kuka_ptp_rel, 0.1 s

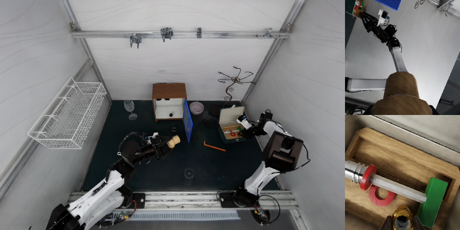R joints -27 106 73 -42 -26 -57, 384 -415 73, 41 28 -87, 56 -83 0, 24. L joints -33 46 24 26 36 -114, 197 64 284, 37 -93 5, 34 19 92, 54. Camera -130 65 883, 64 -1 -77, -1 -100 1

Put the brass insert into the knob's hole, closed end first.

R: PTP_REL {A1 0.00, A2 -0.51, A3 0.73, A4 -1.15, A5 -0.07, A6 0.15}
R: GRIP(18.4)
L: GRIP(12.7)
